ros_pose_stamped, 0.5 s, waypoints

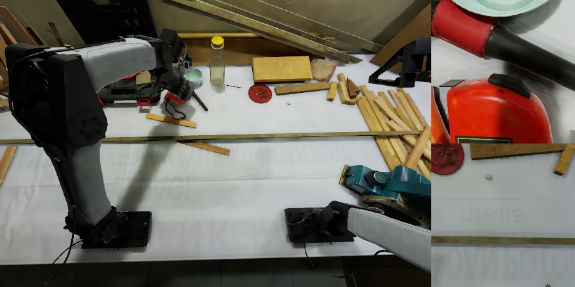R 281 -356 322, 48 -1 -88, 1 -100 1, 95. L 486 154 45, 28 -1 -96, -50 -86 -14, 94. Camera 63 10 539, 36 -1 -93, -2 -100 0
right_pose: {position: {x: 0.2806, y: -0.3565, z: 0.3220}, orientation: {x: 0.969, y: 0.007, z: 0.246, w: 0.005}}
right_gripper: {position: 0.0946}
left_pose: {position: {x: 0.4859, y: 0.1542, z: 0.0447}, orientation: {x: -0.953, y: 0.267, z: -0.138, w: 0.033}}
left_gripper: {position: 0.0937}

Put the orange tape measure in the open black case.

right_pose: {position: {x: 0.2806, y: -0.3564, z: 0.3220}, orientation: {x: 0.969, y: 0.007, z: 0.246, w: 0.005}}
left_pose: {position: {x: 0.4871, y: 0.1554, z: 0.0295}, orientation: {x: -0.953, y: 0.272, z: -0.130, w: 0.030}}
left_gripper: {position: 0.0942}
